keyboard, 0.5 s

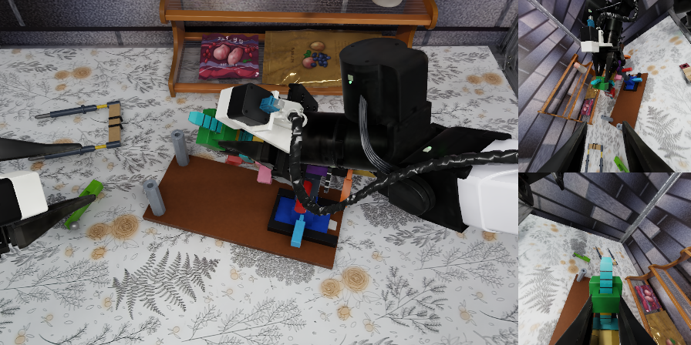R -26 370 330, -88 32 36, 19 -46 87, 30. L -177 328 235, 80 29 53, 21 69 -69, 50. Camera 590, 1 81 59, 100 -1 0

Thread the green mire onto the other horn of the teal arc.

R> d5 f12 w1 q1 j1 x3
